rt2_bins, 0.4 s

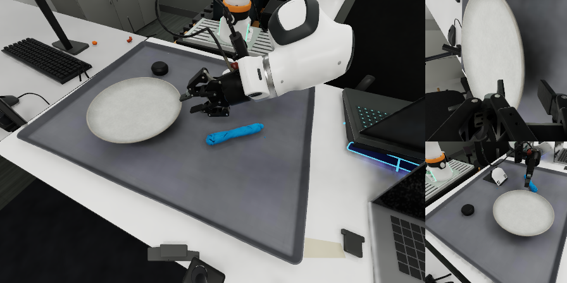R 619 105 97, 25 -83 -50, -14 48 -87, 44. Camera 900 302 416, -51 -23 -83, -43 90 2

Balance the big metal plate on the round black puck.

0 132 114 116 128 128 128 129
